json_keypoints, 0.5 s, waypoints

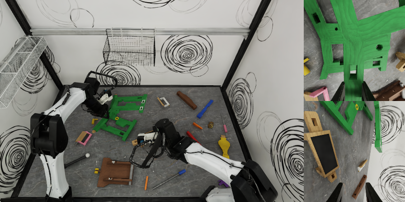R 313 -82 156, 73 34 -59, 59 13 80, 34. L 415 187 116, 7 -30 -95, -41 -87 25, 26. Camera -125 -53 897, 64 -1 -77, -1 -100 1
{"right": {"points": [225.1, -122.9, 226.7, 296.9, -85.6, 134.2, 328.4, -78.6, 176.9]}, "left": {"points": [407.1, 223.7, 230.1, 405.4, 167.1, 121.9, 424.4, 207.2, 110.3]}}

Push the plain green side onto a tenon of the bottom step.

{"right": {"points": [254.5, -31.1, 208.2, 360.0, -6.8, 150.0, 371.2, 6.9, 200.5]}, "left": {"points": [369.9, 180.4, 256.0, 366.9, 125.3, 149.0, 376.1, 141.6, 142.2]}}
